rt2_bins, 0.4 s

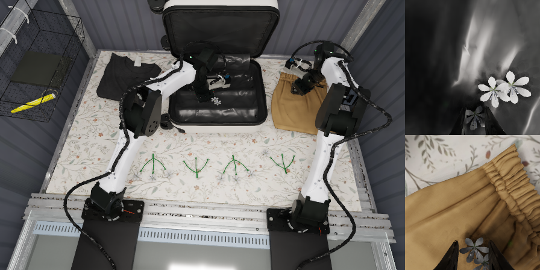R 535 -358 38, 28 19 -94, 71 -70 7, 34. L 470 16 40, 21 -22 -95, -92 -37 -11, 22. Camera -144 1 862, 47 2 -88, 6 -100 0

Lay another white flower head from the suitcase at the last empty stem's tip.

0 128 129 129 128 128 128 162 131 126 137 127 125 127 206
